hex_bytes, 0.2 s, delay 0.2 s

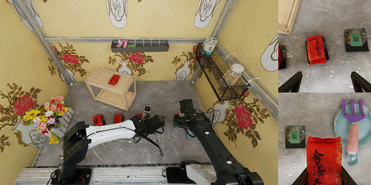R 243 672 318, 7 92 38, 98 1 -20, 50. L 27 694 322, 6 81 59, 98 7 -20, 90. Camera 799, 0 77 64, 100 1 0

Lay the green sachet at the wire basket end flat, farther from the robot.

8176419158298207B38277C96C88057F57DA800004
